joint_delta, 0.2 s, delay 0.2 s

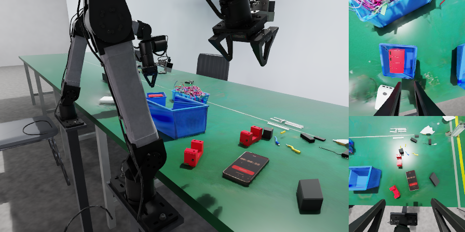R joints -12 76 98 -84 -6 -11, 276 -346 299, 46 3 -89, 1 -100 -2, 92. L joints -8 107 91 -66 3 14, 378 252 115, 12 -6 -99, -38 -93 1, 27. Camera -200 -702 361, 56 75 -35, 80 -60 0

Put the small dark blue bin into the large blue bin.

L490534532493522518499
